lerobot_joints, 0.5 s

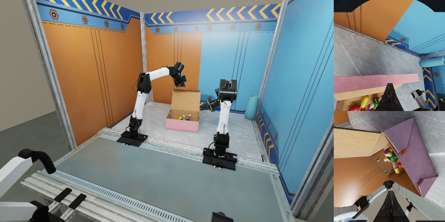R joints 5 104 79 -61 -57 35, 328 -131 161, -4 83 -55, -47 -50 -73, 0. L joints -31 110 118 -48 -7 -45, 467 56 309, 72 -28 -63, 9 -87 49, 0. Camera -828 -270 634, 86 33 -39, 36 -93 0
{"right_j1.pos": 5.4, "right_j2.pos": 104.0, "right_j3.pos": 78.9, "right_j4.pos": -60.6, "right_j5.pos": -56.8, "right_j6.pos": 35.0, "right_grip.pos": 0, "left_j1.pos": -30.7, "left_j2.pos": 109.8, "left_j3.pos": 118.3, "left_j4.pos": -48.0, "left_j5.pos": -7.1, "left_j6.pos": -44.6, "left_grip.pos": 0}

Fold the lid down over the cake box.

{"right_j1.pos": 5.4, "right_j2.pos": 104.0, "right_j3.pos": 78.9, "right_j4.pos": -60.6, "right_j5.pos": -56.8, "right_j6.pos": 35.0, "right_grip.pos": 0, "left_j1.pos": -30.8, "left_j2.pos": 112.9, "left_j3.pos": 122.7, "left_j4.pos": -44.7, "left_j5.pos": -14.9, "left_j6.pos": -55.9, "left_grip.pos": 0}
